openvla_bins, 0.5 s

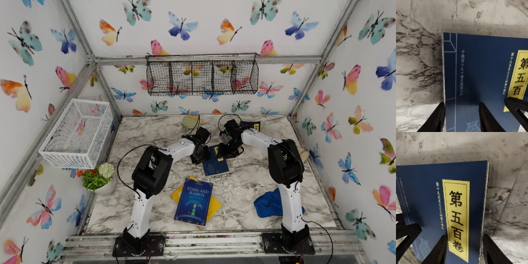R 130 135 994, -37 56 74, 92 10 38, 43. L 36 148 983, 30 42 86, 91 -40 -13, 42. Camera 878, 0 -64 -77

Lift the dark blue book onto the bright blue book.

128 128 128 127 129 128 115 128 127 128 127 128 128 114
